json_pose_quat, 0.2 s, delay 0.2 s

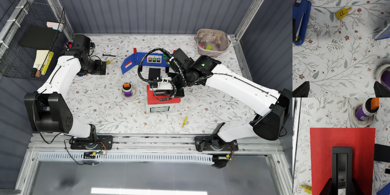R 184 -49 189, 13 43 -89, 98 9 18, 23. L 330 297 153, 42 -1 -91, -3 -100 0, 90. Camera -196 23 840, 47 2 -88, 1 -100 -1
{"right": {"position": [0.184, -0.049, 0.189], "rotation": [0.096, -0.642, -0.731, -0.211], "gripper": 0.023}, "left": {"position": [0.330, 0.297, 0.153], "rotation": [0.002, 0.976, -0.013, 0.217], "gripper": 0.090}}

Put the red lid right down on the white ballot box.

{"right": {"position": [0.186, -0.047, 0.175], "rotation": [0.096, -0.642, -0.726, -0.226], "gripper": 0.000}, "left": {"gripper": 0.091}}
